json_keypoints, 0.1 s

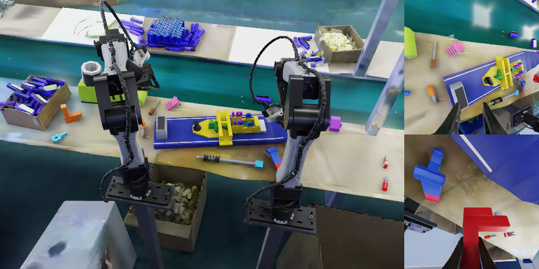R 242 -247 102, -17 -34 -92, 86 -51 3, 18. L 289 243 190, 40 -42 -81, -2 -89 45, 31. Camera -579 -89 970, 66 12 -74, 19 -98 0
{"right": {"points": [263.1, -206.6, 212.7, 225.9, -237.5, 101.2, 258.6, -257.0, 102.2]}, "left": {"points": [241.0, 293.8, 287.4, 288.1, 220.0, 201.4, 289.3, 265.9, 178.1]}}

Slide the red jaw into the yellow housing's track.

{"right": {"points": [270.2, -203.4, 242.1, 230.8, -229.6, 131.3, 245.2, -243.5, 131.3]}, "left": {"points": [241.0, 293.8, 287.4, 288.1, 219.8, 201.5, 289.3, 266.1, 178.0]}}
